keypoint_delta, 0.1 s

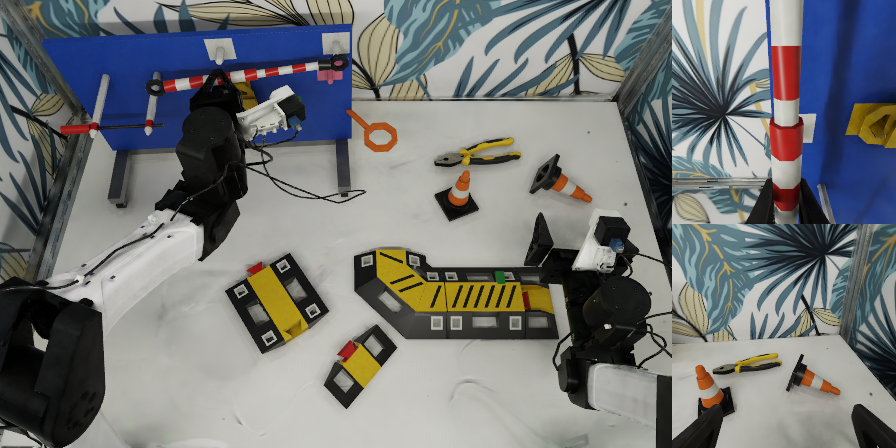R 342 701 374, 8 8 99, 100 2 -8, 91. L -183 563 542, -15 2 99, 1 100 -2, 16. Camera 861, -2 88 48, 100 2 0

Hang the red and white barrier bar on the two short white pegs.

R500500500 L500506514494493498494524499
